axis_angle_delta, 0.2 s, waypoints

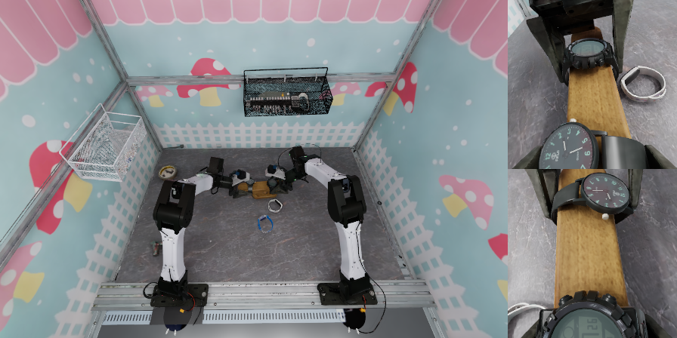R 435 -54 67, -4 74 -67, 100 3 -2, 70. L 428 55 77, 7 -92 -39, -98 0 -18, 74. Camera -112 34 888, 62 0 -78, -1 -100 0

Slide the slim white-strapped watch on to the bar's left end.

right position: 0.0 0.0 0.0; rotation: 0.27 -0.96 0.01 0.1; gripper: 6.0
left position: 0.2 0.0 0.3; rotation: 0.44 -0.81 0.38 1.2; gripper: 6.3
